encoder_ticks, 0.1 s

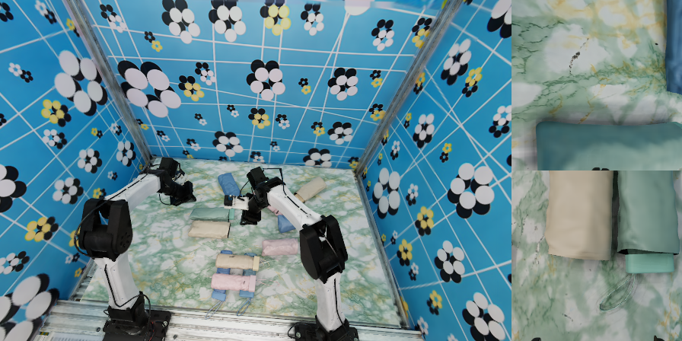R joints 32 119 100 -54 -24 -58, 360 -1 113, 1 49 -87, 100 5 4, 62. L joints -1 113 86 -45 24 -25, 438 223 89, 26 -42 -87, 26 -84 48, 0. Camera -75 -69 874, 67 3 -74, 7 -100 2
2413,3397,3183,1433,1771,1389,62,2033,3338,3029,1540,2326,1765,0

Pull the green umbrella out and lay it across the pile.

2385,3519,3335,1365,1718,1341,63,2033,3338,3029,1540,2326,1765,0
